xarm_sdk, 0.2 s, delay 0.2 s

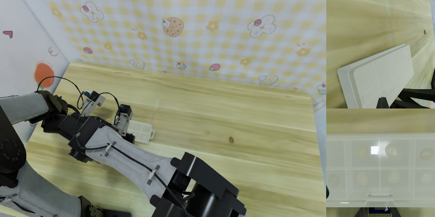R 237 186 29, 30 -5 -95, -13 -99 1, 26. L 275 236 40, 17 -82 -54, -27 -57 78, 0. Camera 101 11 615, 41 10 -91, 11 -99 -6
right.set_servo_cartesian([237.4, 186.3, 28.7, 179.5, -17.9, -7.4])
right.set_gripper_position(240)
left.set_servo_cartesian([274.5, 235.6, 40.1, 124.8, -18.5, -0.8])
left.set_gripper_position(0)

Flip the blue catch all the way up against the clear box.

right.set_servo_cartesian([230.3, 185.6, 25.0, 179.5, -23.5, -7.4])
right.set_gripper_position(423)
left.set_servo_cartesian([265.2, 237.1, 21.6, 127.2, -15.2, -3.5])
